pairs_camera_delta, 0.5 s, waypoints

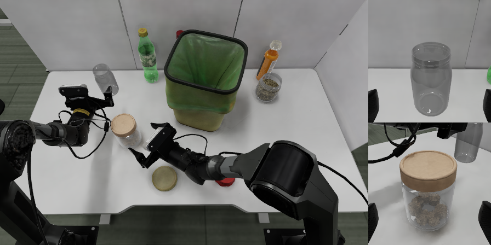R -128 50 684, -78 -33 53, 58 -71 41, 99. L -311 -113 753, -1 -69 72, 100 -2 0, 99. Camera 722, -1 -50 -86

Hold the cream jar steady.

R: position x=-68 y=-7 z=+82 rotation rx=+0.5 ry=-0.9 rz=+0.5 grip=+1 | L: position x=+0 y=+0 z=+0 grip=+1
